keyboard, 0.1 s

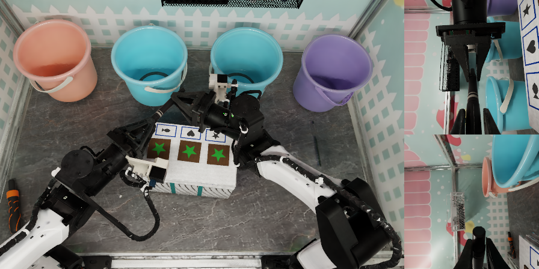R -33 616 376, -88 4 47, 3 100 -4, 14. L -95 616 302, 64 0 77, 0 100 0, 16. Camera 873, 4 91 42, 100 -5 0

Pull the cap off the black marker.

R> a1 s2 q1 x14 L> a1 r1 z14
